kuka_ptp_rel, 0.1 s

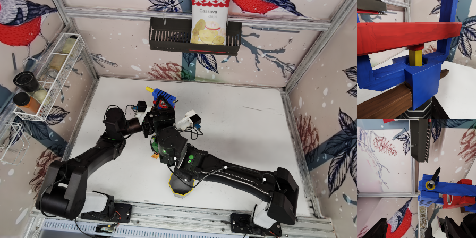R joints 71 98 82 18 56 87, 296 93 383, 97 24 0, 1 -1 -100, 68. L joints -10 79 36 39 55 -2, 332 103 245, 42 -90 -7, -90 -43 10, 31. Camera -92 14 935, 53 3 -85, 8 -100 1

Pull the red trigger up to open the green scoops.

R: PTP_REL {A1 0.56, A2 0.57, A3 0.74, A4 -0.05, A5 1.04, A6 -0.02}
R: GRIP(68.2)
L: PTP_REL {A1 0.51, A2 -0.41, A3 -0.28, A4 0.12, A5 1.02, A6 -0.28}
L: GRIP(0.0)
